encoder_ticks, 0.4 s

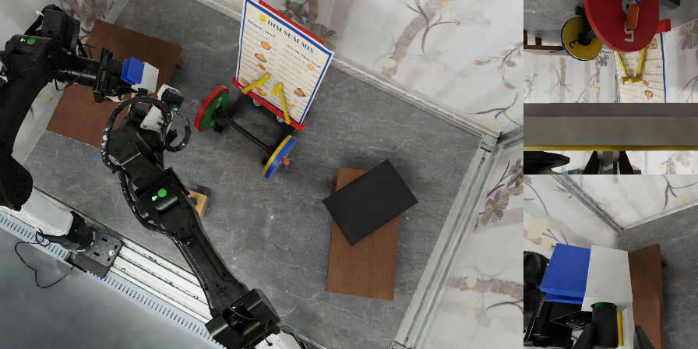R joints 63 123 115 -13 21 54, 340 231 279, 71 60 -37, 25 -70 -67, 32. L joints 19 104 87 -65 72 -100, 381 274 245, 33 -88 -33, 93 36 -3, 14. Camera 203 -118 1022, 16 9 -98, 46 -89 -1
2764,3453,3360,1898,2287,2666,32,2264,3232,3038,1305,2867,913,14

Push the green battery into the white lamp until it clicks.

2772,3291,3164,1876,2285,2661,32,2260,3229,3040,1339,2843,898,0
